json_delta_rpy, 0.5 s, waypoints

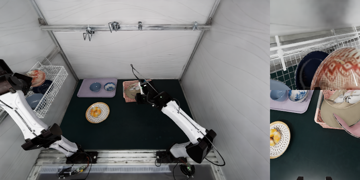R 304 -77 282, 56 43 -71, 27 -90 -33, 23. L 273 532 447, 57 52 -63, 82 -32 48, 3. Camera -126 -53 883, 64 -1 -77, -1 -100 0

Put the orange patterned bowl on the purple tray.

{"right": {"position": {"x": -0.1, "y": 0.0, "z": -0.1}, "grip": 0.27}, "left": {"position": {"x": 50.7, "y": -164.5, "z": 8.5}, "rotation": {"roll": -12.4, "pitch": -12.8, "yaw": 1.9}, "grip": 0.00}}
